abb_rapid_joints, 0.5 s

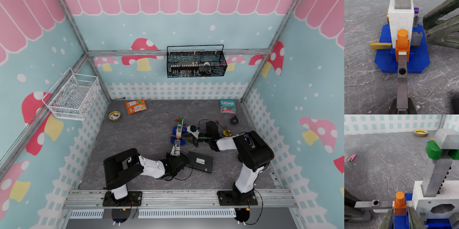R joints 21 105 40 37 -55 -24, 323 -34 93, 18 95 -27, 98 -18 2, 19. L joints -67 100 38 16 -46 -36, 256 14 47, 85 -16 -50, -18 -98 0, 10. Camera -125 46 876, 63 -1 -78, -1 -100 0
T_ROB_R: MoveAbsJ [21.0,104.5,40.1,37.4,-54.6,-24.4], vmax, fine, tool0;
T_ROB_R: g_MoveTo 19.5;
T_ROB_L: MoveAbsJ [-67.1,100.2,38.5,16.2,-46.4,-36.5], vmax, fine, tool0;
T_ROB_L: g_MoveTo 9.9;

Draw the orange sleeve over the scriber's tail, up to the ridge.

T_ROB_R: MoveAbsJ [21.7,105.4,40.3,38.6,-54.3,-23.5], vmax, fine, tool0;
T_ROB_R: g_MoveTo 19.6;
T_ROB_L: g_MoveTo 0.0;
